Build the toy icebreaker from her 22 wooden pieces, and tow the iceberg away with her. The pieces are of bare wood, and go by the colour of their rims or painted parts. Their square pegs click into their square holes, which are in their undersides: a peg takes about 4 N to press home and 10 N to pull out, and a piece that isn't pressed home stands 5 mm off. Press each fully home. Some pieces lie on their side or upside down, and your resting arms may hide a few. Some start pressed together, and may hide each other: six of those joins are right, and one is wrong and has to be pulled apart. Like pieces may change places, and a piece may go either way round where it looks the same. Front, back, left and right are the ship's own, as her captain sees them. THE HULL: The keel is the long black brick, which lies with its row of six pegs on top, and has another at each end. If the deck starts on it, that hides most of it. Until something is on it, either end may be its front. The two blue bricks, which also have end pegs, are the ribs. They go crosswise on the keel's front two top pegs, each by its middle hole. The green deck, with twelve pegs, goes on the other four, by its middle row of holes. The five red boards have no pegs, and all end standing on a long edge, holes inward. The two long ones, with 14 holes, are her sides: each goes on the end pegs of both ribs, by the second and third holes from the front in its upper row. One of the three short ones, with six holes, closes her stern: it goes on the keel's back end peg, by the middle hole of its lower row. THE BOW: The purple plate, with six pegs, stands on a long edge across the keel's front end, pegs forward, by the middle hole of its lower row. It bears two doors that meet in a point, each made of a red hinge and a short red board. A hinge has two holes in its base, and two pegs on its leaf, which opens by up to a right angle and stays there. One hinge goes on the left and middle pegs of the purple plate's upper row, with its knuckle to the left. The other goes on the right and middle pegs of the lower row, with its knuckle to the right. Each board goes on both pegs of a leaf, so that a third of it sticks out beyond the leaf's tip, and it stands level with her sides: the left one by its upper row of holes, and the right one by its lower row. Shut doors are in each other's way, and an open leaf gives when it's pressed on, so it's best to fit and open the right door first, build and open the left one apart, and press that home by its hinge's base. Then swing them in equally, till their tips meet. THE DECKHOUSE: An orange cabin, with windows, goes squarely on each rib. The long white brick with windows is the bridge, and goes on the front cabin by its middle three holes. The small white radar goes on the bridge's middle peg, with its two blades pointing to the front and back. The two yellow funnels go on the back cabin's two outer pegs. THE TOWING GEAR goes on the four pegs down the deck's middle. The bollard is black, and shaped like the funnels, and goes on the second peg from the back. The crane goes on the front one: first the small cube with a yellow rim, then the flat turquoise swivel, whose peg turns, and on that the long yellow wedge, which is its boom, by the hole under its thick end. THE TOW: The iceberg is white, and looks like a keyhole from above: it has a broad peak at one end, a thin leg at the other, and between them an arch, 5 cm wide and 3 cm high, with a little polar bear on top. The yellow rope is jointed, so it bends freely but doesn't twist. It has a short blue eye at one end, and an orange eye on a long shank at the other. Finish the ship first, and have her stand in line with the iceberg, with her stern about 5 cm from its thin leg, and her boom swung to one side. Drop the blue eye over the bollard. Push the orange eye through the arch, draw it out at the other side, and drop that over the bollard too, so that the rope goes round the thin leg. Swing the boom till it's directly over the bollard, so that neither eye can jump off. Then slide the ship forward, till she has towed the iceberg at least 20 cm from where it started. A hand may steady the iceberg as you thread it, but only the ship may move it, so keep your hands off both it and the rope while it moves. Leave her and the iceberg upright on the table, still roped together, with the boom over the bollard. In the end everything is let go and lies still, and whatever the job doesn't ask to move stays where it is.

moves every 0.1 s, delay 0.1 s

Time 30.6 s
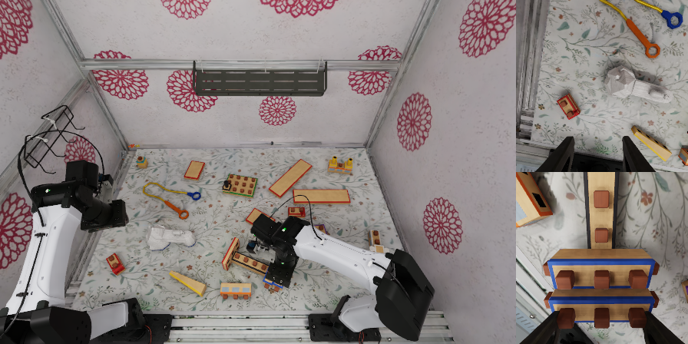C551 R517701318500600502539498592077 L396668342495595530598499521045

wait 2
R501501500
R501502500
R501503500
R501504500
R500503500
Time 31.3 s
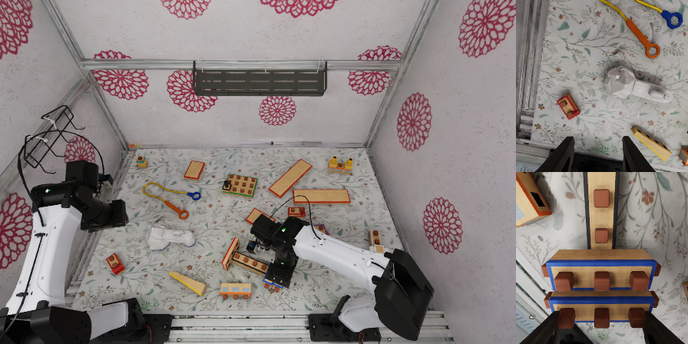C551 R517702318501600502539498592077 L396668342495595530598499521045

hold
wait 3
R501502500
R502505501499501500490
R503507500498501499490
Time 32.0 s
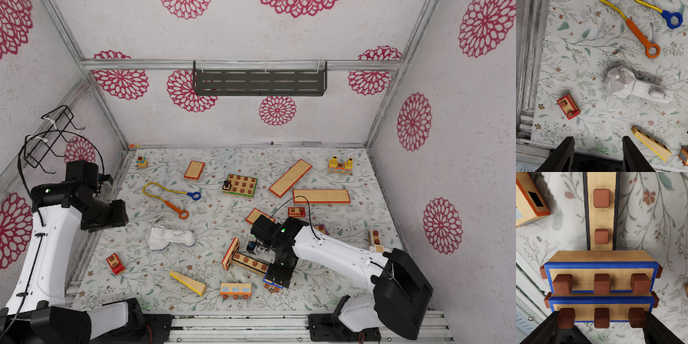C551 R517703318501600502539498592077 L396668342495595530598499521045

R504509499498501498490
R505510497497500497490
R506511496496500496490
R507510496497500496490
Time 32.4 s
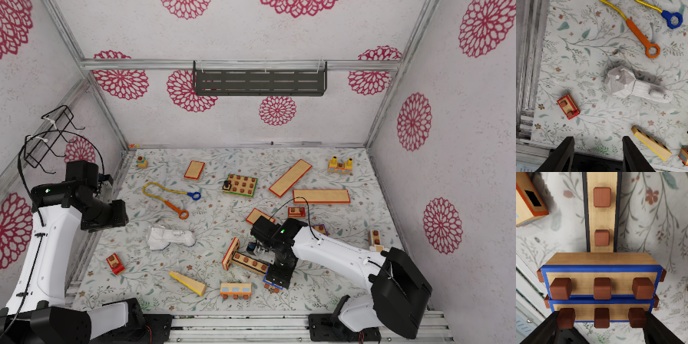C551 R517704318501600501539498592077 L396668342495595530598499521045

R506507496497500497490
R507507496497500497490
R505506497498500497490
R504505498498500498490
R502502499499500499490
R501500501500501500490
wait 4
R501499500
R500498500500499501490
R497498505500498501490
R494498510500496501490
R488498519500494501490
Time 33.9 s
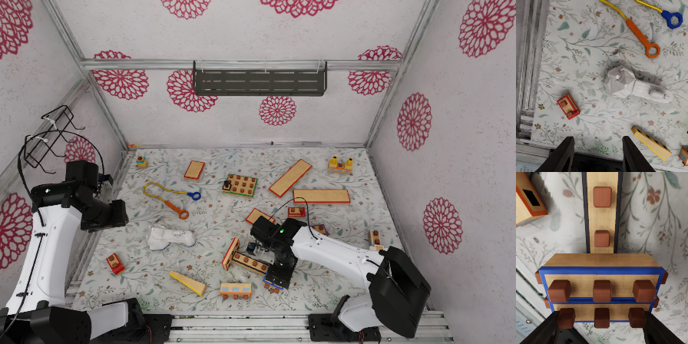C551 R517705318501600500539499592077 L396668342495595530598499521045

R482498527502491501490
R478498533503489502490
R476498535504488503490
R476498536504487503490
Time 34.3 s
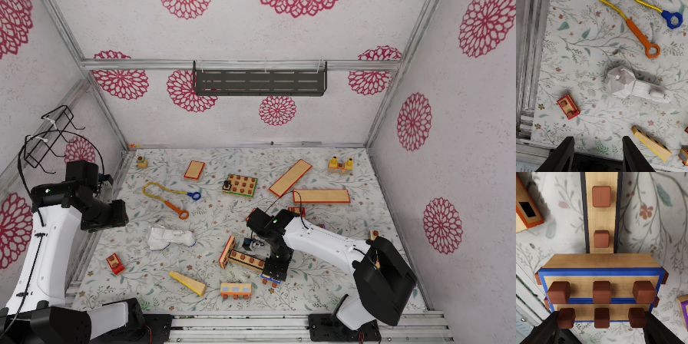C551 R514704323503600498533501594077 L396668342495595530598499521045

R500500500500500500490
R500500500500500500490
R505500493
R505500496
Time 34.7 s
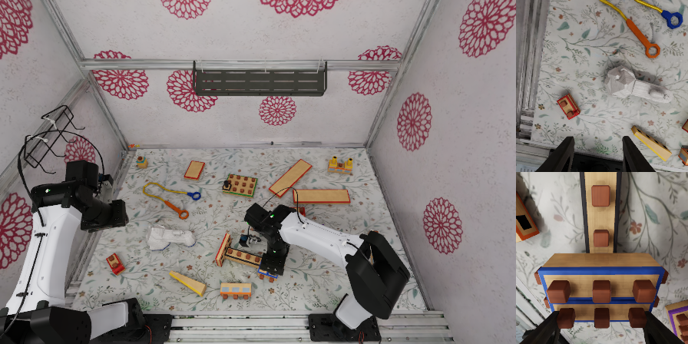C551 R512705326501600499530500595077 L396668342495595530598499521045

R505500496
R505500496
R505500496
R505500495
R505500496
R505500496
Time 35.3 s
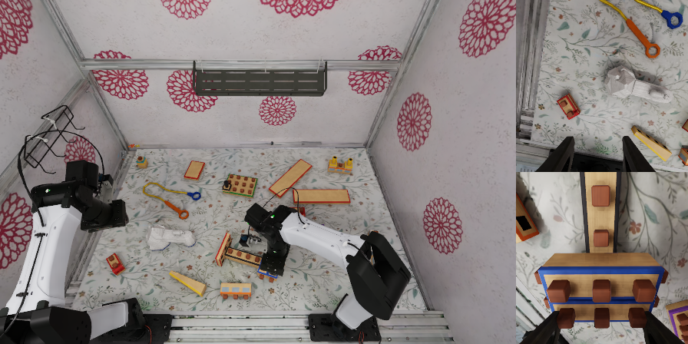C551 R512705326501600499531500595077 L396668342495595530598499521045

R505500496
R505500496
R504500496
R504500496
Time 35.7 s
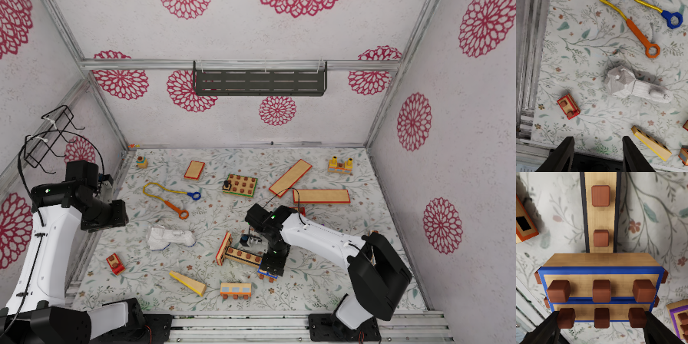C551 R512705326501600500532500595077 L396668342495595530598499521045

R504500497498500498515
R504500497498500498515
R504500497499500498514
R496499503
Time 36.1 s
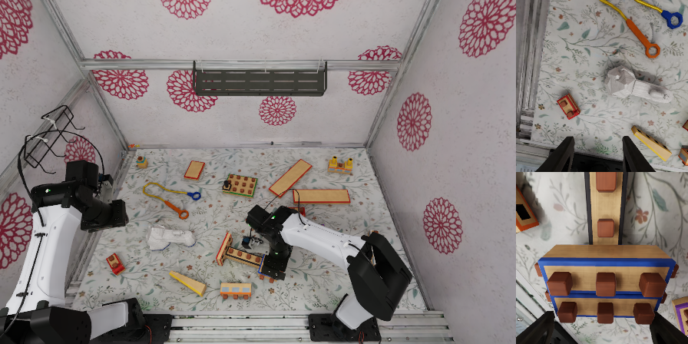C551 R515705323505600496532502595090 L396668342495595530598499521045

R493498506502500503500
R493498506502499503500
R494498506502499503500
R493498505502499503500
R493498505502499503500
R493498505502499503500
R494499505502500503500
R495499504
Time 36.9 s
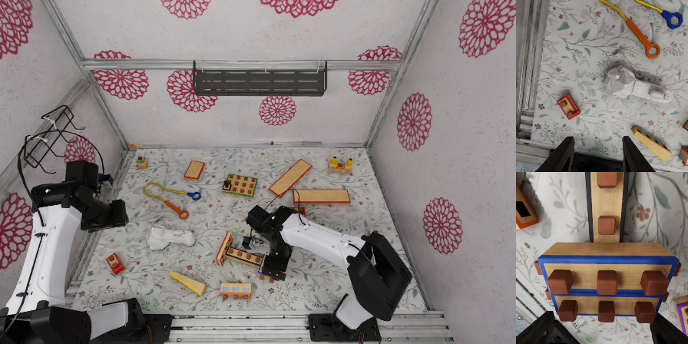C551 R514705324504600497532502595091 L396668342495595530598499521045

R497499502
hold
hold
hold
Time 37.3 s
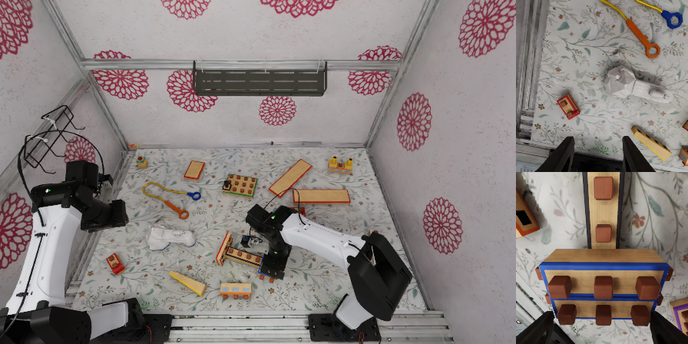C551 R513705325502600498532501595091 L396668342495595530598499521045

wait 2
R503492498500500499500
R505485496499501498500
R505478497
R506475497
R497481507498502503500
